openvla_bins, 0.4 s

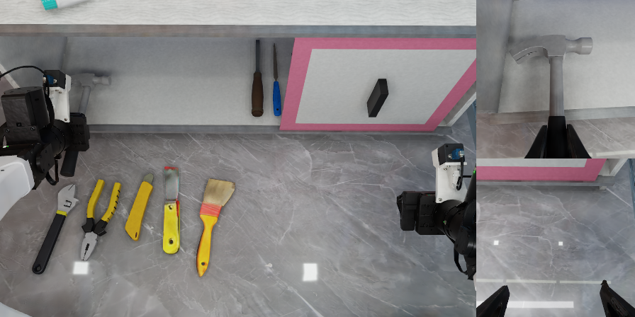R 342 77 796, 1 -18 98, 100 0 -1, 92. L -325 -75 889, 6 -34 94, 100 4 -5, 21. Camera 879, -1 -42 -91

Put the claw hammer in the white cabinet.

128 128 128 128 128 128 248 127 87 147 128 129 128 5
